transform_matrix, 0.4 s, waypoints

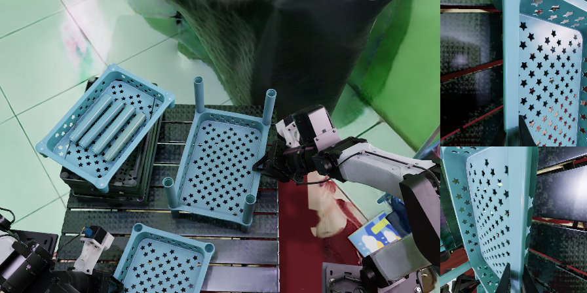R 224 -139 66, 8 71 -70, -8 -70 -71, 11. L -62 133 39, 21 -52 -83, -15 -86 50, 12. Camera -220 -93 988, 47 5 -88, 11 -99 0
right matrix: 0.994 -0.077 0.082 0.224 -0.113 -0.697 0.708 -0.139 0.003 -0.713 -0.702 0.066; gripper: 0.011
left matrix: 0.966 -0.146 0.214 -0.062 -0.015 -0.856 -0.516 0.133 0.259 0.496 -0.829 0.039; gripper: 0.012

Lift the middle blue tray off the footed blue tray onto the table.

right matrix: 0.990 -0.138 0.040 0.210 -0.131 -0.753 0.645 -0.153 -0.059 -0.643 -0.763 0.044; gripper: 0.000
left matrix: 0.953 -0.160 0.257 -0.052 -0.020 -0.881 -0.473 0.145 0.302 0.446 -0.843 0.025; gripper: 0.000
